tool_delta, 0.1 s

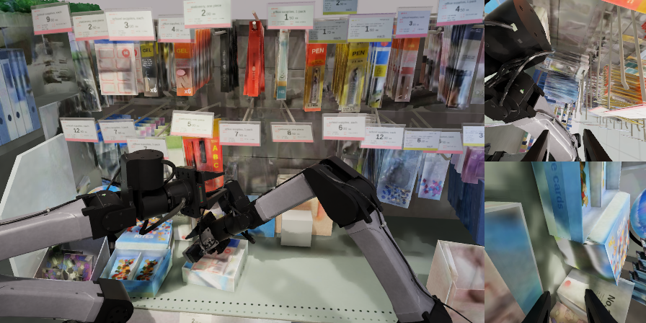R -136 573 816, -76 59 29, -55 -81 20, 36. L -49 330 691, 75 7 66, -11 -97 22, 35. Camera 642, 0 38 93, 100 0 0

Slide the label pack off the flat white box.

R494482477506500500501 L500500500500500500501
